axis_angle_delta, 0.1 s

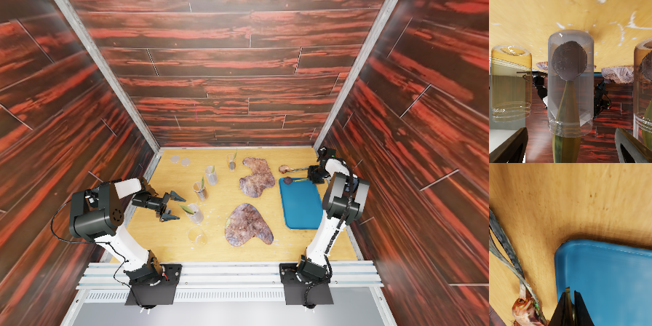R 445 -443 51, 31 11 -95, -95 -2 -31, 9. L 244 241 110, -7 -90 -42, 100 -8 0, 83. Camera -46 -66 797, 64 0 -77, -1 -100 -1

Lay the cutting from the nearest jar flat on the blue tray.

right position: 0.0 0.1 -0.1; rotation: 0.68 -0.73 -0.05 0.1; gripper: 0.0
left position: 0.0 0.0 0.0; rotation: 0.53 -0.39 -0.76 0.1; gripper: 8.4
